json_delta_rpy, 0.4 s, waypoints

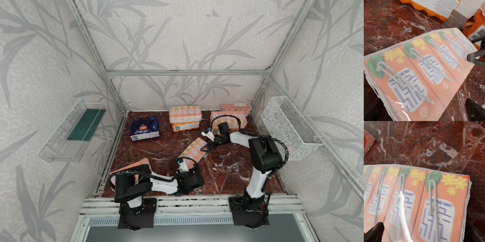R 345 -95 65, 6 76 -64, 82 -41 -40, 93. L 207 17 73, 86 -17 -49, 9 -89 46, 93. Camera -116 57 901, 64 0 -77, -1 -100 -1

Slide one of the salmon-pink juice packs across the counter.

{"right": {"position": {"x": -60.9, "y": -28.4, "z": 8.7}, "rotation": {"roll": 4.1, "pitch": 8.6, "yaw": 6.3}}, "left": {"position": {"x": -21.0, "y": -44.1, "z": 17.1}, "rotation": {"roll": -5.9, "pitch": -2.8, "yaw": 5.3}}}
